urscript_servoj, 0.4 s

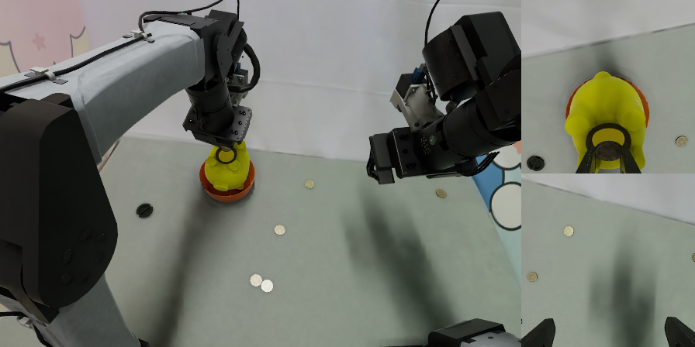R joints 12 71 69 -67 3 6, 264 -185 195, 36 3 -93, 8 -100 0, 88. L joints -20 106 91 -62 0 0, 376 94 134, 21 -8 -97, -35 -94 0, 21. Camera 3 49 561, 57 -4 -82, -4 -100 1
servoj([0.2062, 1.2370, 1.1991, -1.1642, 0.0439, 0.1081]) # right
rq_move(12) # right
servoj([-0.3463, 1.8539, 1.5894, -1.0821, -0.0017, 0.0063]) # left
rq_move(196) # left

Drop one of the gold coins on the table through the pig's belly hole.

rq_move(13) # right
servoj([-0.3437, 1.8476, 1.5980, -1.0853, -0.0027, 0.0024]) # left
rq_move(225) # left
